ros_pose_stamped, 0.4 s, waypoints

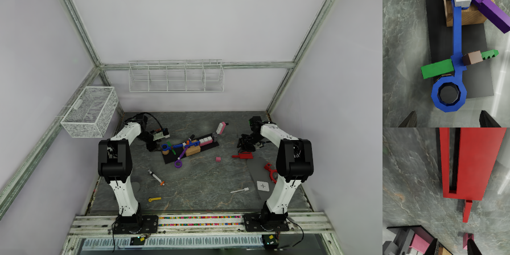R 374 -249 70, 8 34 -94, -99 -5 -10, 30. L 396 229 88, 13 -48 -87, -97 -26 0, 66. Camera -114 58 871, 64 -2 -77, -2 -100 1
right_pose: {position: {x: 0.3742, y: -0.2489, z: 0.0696}, orientation: {x: -0.719, y: 0.672, z: 0.087, w: 0.153}}
right_gripper: {position: 0.0297}
left_pose: {position: {x: 0.3956, y: 0.2289, z: 0.0877}, orientation: {x: 0.767, y: -0.588, z: 0.203, w: 0.157}}
left_gripper: {position: 0.0662}

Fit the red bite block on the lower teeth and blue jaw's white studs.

right_pose: {position: {x: 0.3584, y: -0.2509, z: 0.0583}, orientation: {x: -0.709, y: 0.688, z: 0.109, w: 0.109}}
right_gripper: {position: 0.0299}
left_pose: {position: {x: 0.3952, y: 0.2294, z: 0.0864}, orientation: {x: 0.767, y: -0.588, z: 0.204, w: 0.157}}
left_gripper: {position: 0.0657}
